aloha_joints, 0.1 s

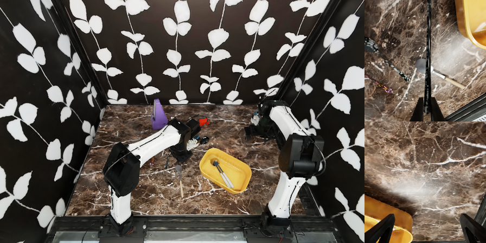R joints -3 114 99 -76 0 -3, 380 -325 124, -1 0 -100, -2 -100 0, 92. L joints -43 108 91 -72 -2 7, 267 66 124, 2 0 -100, -76 -65 -1, 10. Camera -117 60 877, 63 0 -77, 0 -100 1
[-0.742, 1.879, 1.583, -1.253, -0.030, 0.119, 0.11, -0.059, 1.990, 1.735, -1.318, -0.002, -0.047, 1.00]

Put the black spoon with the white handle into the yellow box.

[-0.798, 1.958, 1.709, -1.271, -0.020, 0.325, 0.00, -0.059, 1.990, 1.735, -1.318, -0.002, -0.047, 1.00]
